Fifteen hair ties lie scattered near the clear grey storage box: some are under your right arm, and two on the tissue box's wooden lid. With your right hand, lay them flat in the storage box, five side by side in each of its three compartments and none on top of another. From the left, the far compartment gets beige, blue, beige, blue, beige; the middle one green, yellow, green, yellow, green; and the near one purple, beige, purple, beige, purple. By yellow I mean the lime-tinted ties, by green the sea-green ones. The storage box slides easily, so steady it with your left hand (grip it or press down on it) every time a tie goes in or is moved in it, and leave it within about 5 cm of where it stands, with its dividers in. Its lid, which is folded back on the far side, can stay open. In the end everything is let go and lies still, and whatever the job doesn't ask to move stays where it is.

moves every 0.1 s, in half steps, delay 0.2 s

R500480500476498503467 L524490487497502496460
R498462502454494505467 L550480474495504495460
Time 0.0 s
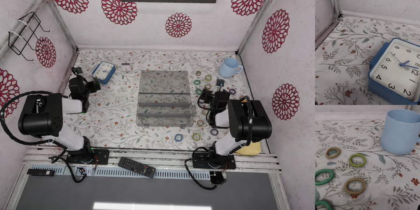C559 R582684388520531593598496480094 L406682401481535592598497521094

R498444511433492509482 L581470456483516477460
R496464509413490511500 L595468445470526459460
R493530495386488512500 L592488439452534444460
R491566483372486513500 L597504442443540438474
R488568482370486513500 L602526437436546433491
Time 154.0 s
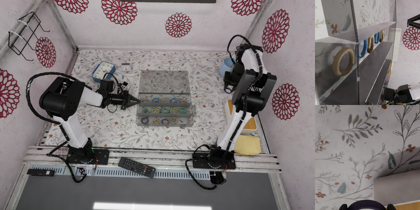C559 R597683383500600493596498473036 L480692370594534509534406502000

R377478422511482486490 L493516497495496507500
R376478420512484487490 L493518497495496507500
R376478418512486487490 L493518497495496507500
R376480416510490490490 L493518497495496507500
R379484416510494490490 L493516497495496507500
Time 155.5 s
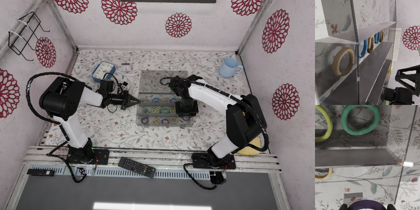C559 R540688346512599496599488501036 L480692370594534509534406502000

R499496504506502497490 L493518497495496507500
L493516497495496507500
L493518497495496507500
L493518497495496507500
R502496502 L493518497495496507500
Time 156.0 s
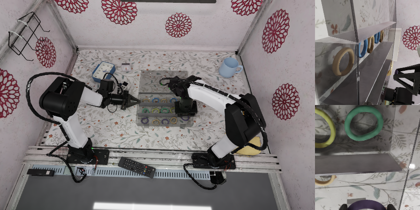C559 R539689347512599498599488500036 L480692370594534509534406502000

R502496502 L493518497495496507500
L493516497495496507500
L493516497495496507500
L493518497495496507500
L493518497495496507500
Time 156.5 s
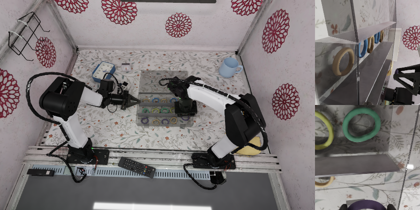C559 R539688347513599499599487499036 L480692370594534509534406502000

R504520497 L493518497495496507500
R506540497 L493518497495496507500
R509562496 L493518497495496507500
R508570500 L493518497495496507500
R502560510 L493518497495496507500
R500550512 L493518497495496507500
R500540510 L493516497495496507500
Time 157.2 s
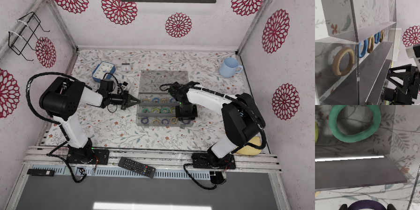C559 R541696345515599498599485500036 L480692370594534509534406502000

R499534506 L493518497495496507500
R499526506501498504514 L493518497495496507500
R501518506500498502508 L493518497495496507500
R501512504500498502505 L493518497495496507500
R502508502 L493518497495496507500
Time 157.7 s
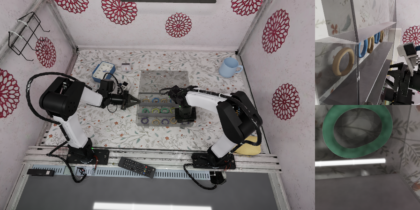C559 R541702346514599500599486499043 L480692370594534509534406502000

R500476500 L493518497495496507500
R496444499 L493518497495496507500
R492394502498498502527 L493518497495496507500
R491356504501500506527 L493516497495496507500
R525360503500500508515 L493518497495496507500
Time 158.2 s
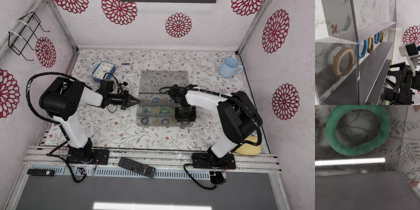C559 R540698347514599499599486500050 L480692370594534509534406502000

R563384498493500507500 L493518497495496507500
R620432499487498507500 L493490497495496507500
R648462507488496511500 L493462497495496507500
R647480514491490514500 L479428496495498507500
R634488516495482515500 L468394492
